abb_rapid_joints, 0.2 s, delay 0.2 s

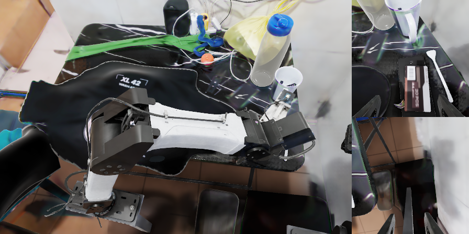R joints -8 74 48 -51 -1 -2, 249 -331 97, 23 -2 -97, -10 -100 -1, 39. L joints -68 115 83 -27 -33 -35, 268 -113 108, 67 -20 -72, -36 -93 -8, 75. Camera -81 10 727, 47 18 -86, 21 -97 -9
T_ROB_R: MoveAbsJ [-7.6,74.0,48.2,-50.7,-0.8,-2.4], vmax, fine, tool0;
T_ROB_R: g_MoveTo 39.2;
T_ROB_L: MoveAbsJ [-67.5,114.9,82.9,-26.7,-32.8,-35.4], vmax, fine, tool0;
T_ROB_L: g_MoveTo 75.5;

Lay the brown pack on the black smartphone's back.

T_ROB_R: g_MoveTo 40.0;
T_ROB_L: MoveAbsJ [-68.2,107.4,79.1,-31.4,-33.1,-36.6], vmax, fine, tool0;
T_ROB_L: g_MoveTo 75.7;
